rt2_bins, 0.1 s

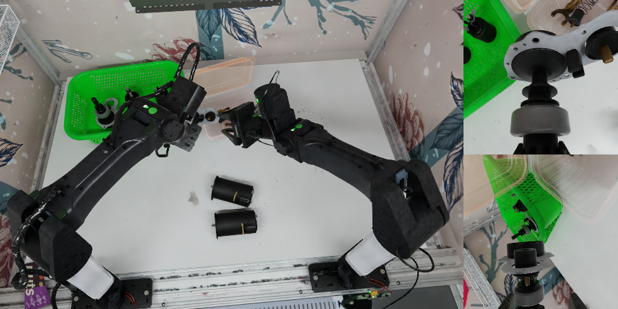R 388 -12 182, 48 71 -51, -58 -17 -79, 42. L 364 102 194, 48 5 -87, -44 -85 -29, 26. Camera -43 -7 847, 45 -3 -89, -8 -100 -1

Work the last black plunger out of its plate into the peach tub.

0 128 129 126 130 127 129 139 128 128 128 128 128 128 255
